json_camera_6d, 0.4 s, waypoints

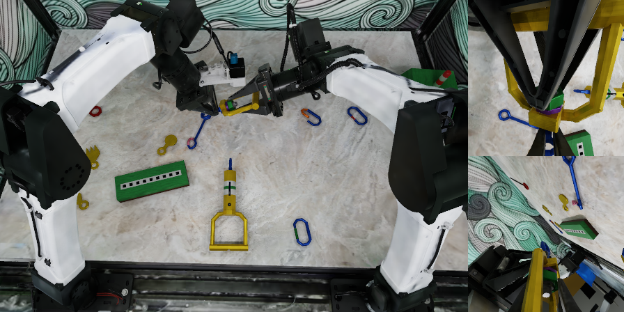R 8 -114 650, -92 26 30, 36 85 38, 25. L -45 -103 660, 47 47 75, 7 83 -56, 8. Camera 698, -2 -42 -91
{"right": {"position": [0.008, -0.114, 0.650], "rotation": [0.161, -0.455, 0.876, 0.365, 0.852, 0.376], "gripper": 0.025}, "left": {"position": [-0.045, -0.103, 0.660], "rotation": [0.882, -0.309, -0.355, 0.067, 0.829, -0.555], "gripper": 0.008}}

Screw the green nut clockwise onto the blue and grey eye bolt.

{"right": {"position": [0.010, -0.115, 0.649], "rotation": [0.161, -0.455, 0.876, 0.364, 0.852, 0.376], "gripper": 0.040}, "left": {"position": [-0.045, -0.105, 0.659], "rotation": [0.882, -0.308, -0.358, 0.069, 0.834, -0.548], "gripper": 0.000}}
